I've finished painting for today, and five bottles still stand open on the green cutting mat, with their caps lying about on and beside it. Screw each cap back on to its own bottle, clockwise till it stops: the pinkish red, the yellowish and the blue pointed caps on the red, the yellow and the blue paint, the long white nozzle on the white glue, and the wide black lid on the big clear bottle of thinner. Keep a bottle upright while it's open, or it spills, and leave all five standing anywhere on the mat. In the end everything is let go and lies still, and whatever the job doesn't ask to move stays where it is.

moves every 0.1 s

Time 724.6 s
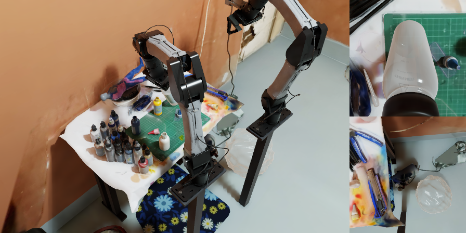C548 R563682532472589534575498567092 L489724487522595521573498432039

L531531462530501471500
L546535466529504472500
L542531478523505478500
L541533485514507481500
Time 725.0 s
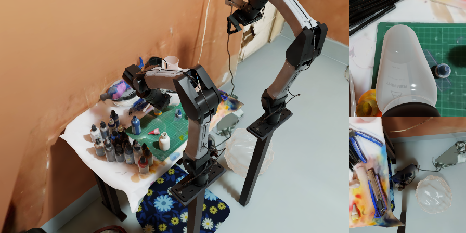C548 R563682532472589534575498567092 L492732478532579552577511437040

L539532492505508483500
L536532493499508485500
L500500500500500500500
L500500500
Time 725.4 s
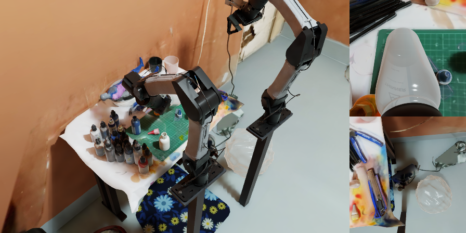C548 R563682532472589534575498567092 L493734478534575557577512438040

L500492500
L501491501
L502490504
L501488506503502500500
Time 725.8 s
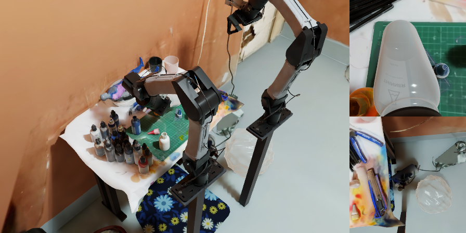C548 R563682532472589534575498567092 L492735476533577554578510438040

L502488506504502500500
L501487507505502500500
L501487508505502500500
L501487508505502500500
L501487508505502500494
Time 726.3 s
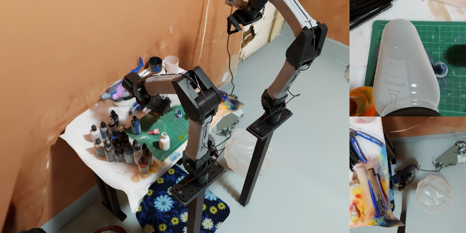C548 R563682532472589534575498567092 L492735476533578554578510438039

L501487508505502500494
L501487508505502500495
L501488508505502500506
L500489508505501501500
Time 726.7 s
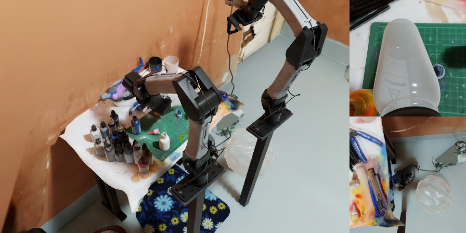C548 R563682532472589534575498567092 L493735476534578553577509437038

L499481511504499503500
L498472515503497505500
L502467516497492508500
L507466514491487509500
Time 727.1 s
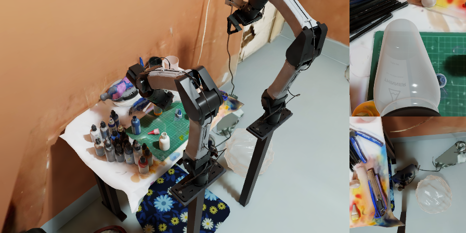C548 R563682532472589534575498567092 L496730480532581550577509437038

L512467512486480509500
L510470512484474509500
L506476513483468508500
L503480515482464507500
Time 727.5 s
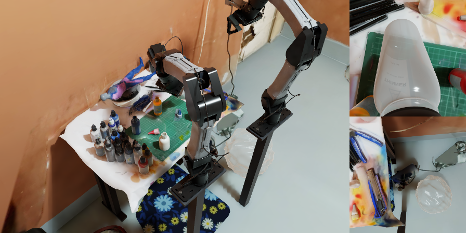C548 R563682532472589534575498567092 L504723484519591536586502449038

L499484518483462506500
L497489520483461505500
L494492521483460504500
L492491523485460503500
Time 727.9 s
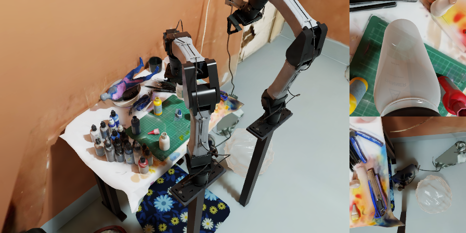C548 R563682532472589534575498567092 L508721489509598518598494480038

L489491526486460502500
L488492526487460501500
L485494525489461500500
L482495524490462500500
